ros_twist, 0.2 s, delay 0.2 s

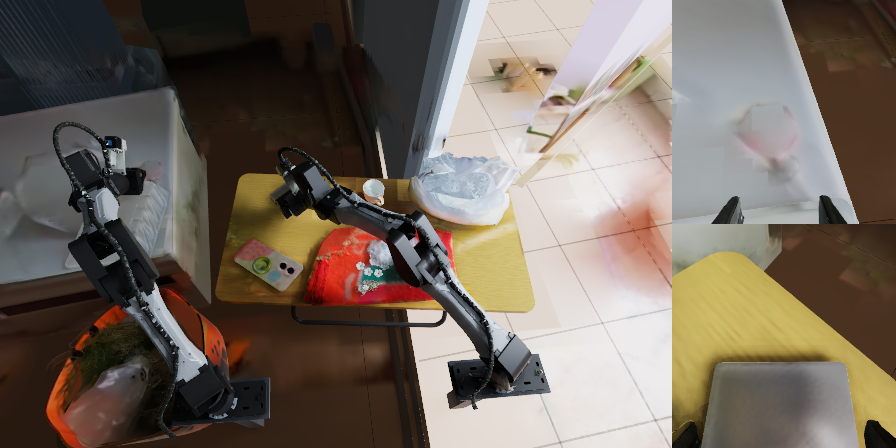R 534 143 22, 61 48 -63, 62 -78 0, 93. L 576 556 109, 79 -6 -61, -9 -100 -2, 44. Camera -141 48 968, 51 -2 -86, -8 -100 -2

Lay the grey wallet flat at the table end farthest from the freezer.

right_twist: {linear: {x: 0.000, y: 0.000, z: 0.000}, angular: {x: 0.00, y: 0.00, z: 0.00}}
right_gripper: {position: 0.093}
left_twist: {linear: {x: -0.006, y: 0.003, z: 0.001}, angular: {x: 0.00, y: -0.01, z: -0.01}}
left_gripper: {position: 0.044}
